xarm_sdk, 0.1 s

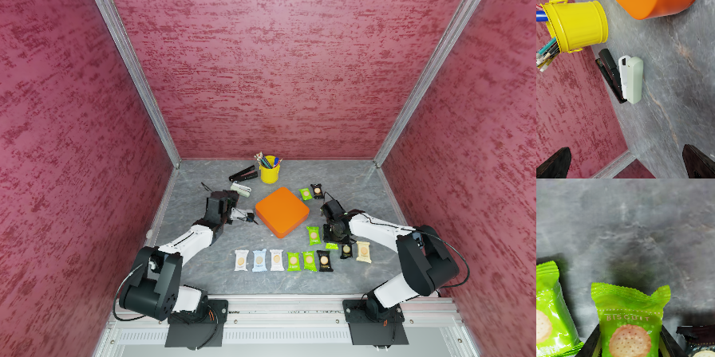R 263 -208 26, 20 -7 -98, -17 -98 3, 39. L 383 215 126, 82 -15 -55, -50 27 -82, 91. Camera -131 74 893, 64 -1 -77, -1 -100 1
right.set_servo_cartesian([263.0, -208.5, 26.0, 178.3, -12.2, -9.7])
right.set_gripper_position(358)
left.set_servo_cartesian([382.9, 215.3, 126.4, -123.8, 8.2, -105.9])
left.set_gripper_position(841)

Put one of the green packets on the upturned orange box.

right.set_servo_cartesian([266.3, -206.5, 98.5, 179.6, -13.7, -10.0])
right.set_gripper_position(339)
left.set_gripper_position(848)
